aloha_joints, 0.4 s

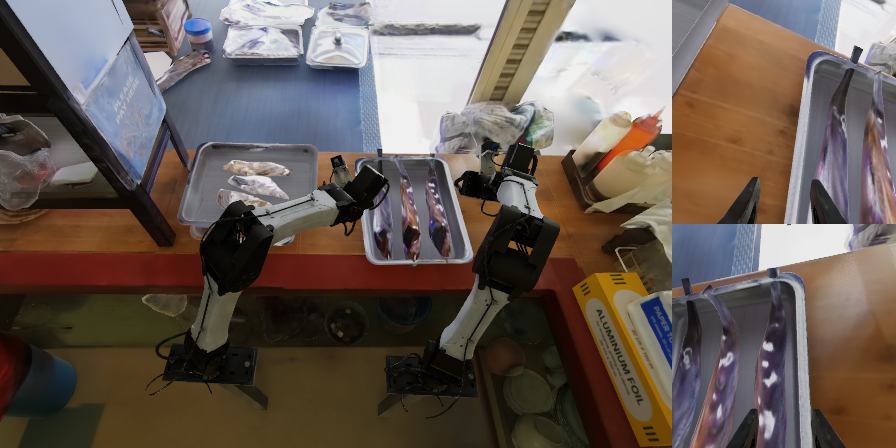R joints -22 113 87 -29 -28 -11, 492 -370 124, 64 26 -72, 7 -96 -29, 37. L joints -45 118 92 -26 -30 -57, 431 -53 126, 73 -3 -68, 24 -92 30, 36. Camera -165 -19 898, 54 0 -84, 5 -100 3
[-0.791, 2.060, 1.601, -0.448, -0.522, -0.992, 0.38, -0.381, 1.976, 1.519, -0.510, -0.496, -0.187, 0.40]

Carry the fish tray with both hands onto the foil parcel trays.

[-0.804, 2.149, 1.646, -0.414, -0.514, -0.874, 0.38, -0.431, 2.040, 1.513, -0.499, -0.558, -0.242, 0.40]
